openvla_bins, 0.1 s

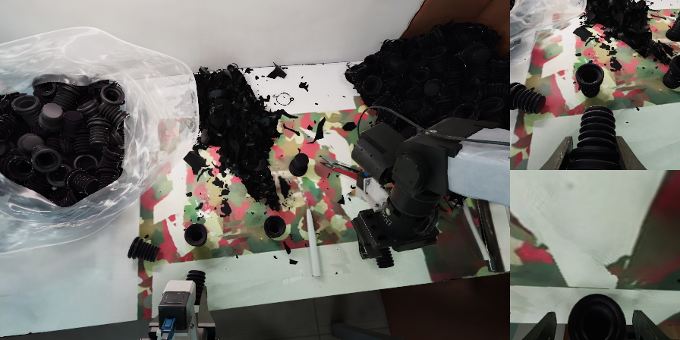R 222 139 516, 3 67 74, 98 -18 12, 64. L -92 184 432, -1 -59 80, 100 3 4, 35. Camera 541, 4 -40 -92

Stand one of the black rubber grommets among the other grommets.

128 128 128 128 128 128 167 128 128 128 128 128 128 56
